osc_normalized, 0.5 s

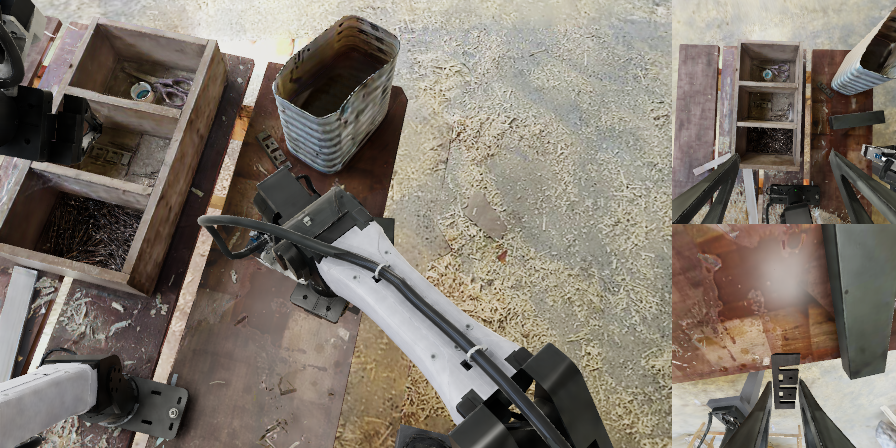R 201 -12 80, -2 -3 -100, 97 -22 -1, 25. L 271 309 303, 47 2 -88, 3 -100 0, 92. Camera 64 -46 788, 31 7 -95, 22 -98 0

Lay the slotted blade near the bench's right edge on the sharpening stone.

[0.371, 0.143, -0.055, -0.001, 0.005, 0.334, 0.56, 0.000, 0.000, 0.000, 0.000, 0.000, 0.000, -1.00]
